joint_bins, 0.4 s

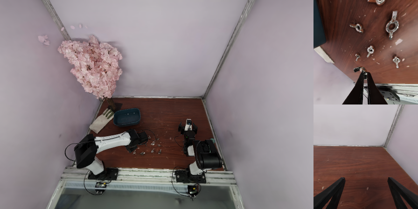R joints 3 89 11 68 10 -1, 363 -318 111, 97 -13 -22, -12 -99 7, 93. L joints -55 96 62 -69 -24 -10, 185 154 77, 19 40 -90, -71 -57 -41, 8. Camera -101 -86 930, 63 3 -77, 3 -100 -1

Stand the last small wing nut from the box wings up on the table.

128 128 128 128 128 128 253 101 158 119 129 124 111 0
